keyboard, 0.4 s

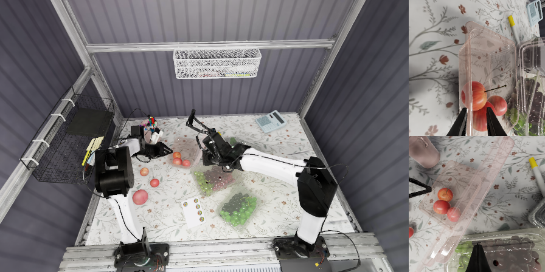R 8 719 485, -34 75 57, 93 21 29, 0. L -190 803 563, 69 64 34, 72 -67 -19, 24. Camera 870, -1 77 64, 100 1 0

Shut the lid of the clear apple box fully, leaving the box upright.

R> a42 r14 w20 L> a1 r1 x10
